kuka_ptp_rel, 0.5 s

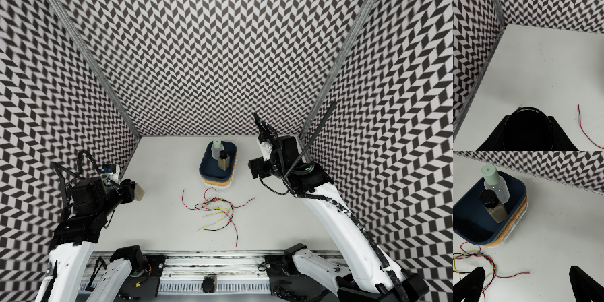R joints 20 68 73 -49 0 0, 316 -185 291, 68 25 -69, 35 -94 1, 88. L joints 11 39 43 -40 0 0, 249 346 233, 79 13 -59, 16 -99 0, 40. Camera -41 -55 796, 63 1 -77, 0 -100 -1

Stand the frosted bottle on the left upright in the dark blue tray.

R: PTP_REL {A1 -4.68, A2 -6.01, A3 -2.69, A4 -3.15, A5 -0.10, A6 -0.13}
R: GRIP(94.6)
L: PTP_REL {A1 -9.96, A2 5.96, A3 6.21, A4 -1.12, A5 -0.21, A6 0.04}
L: GRIP(0.0)
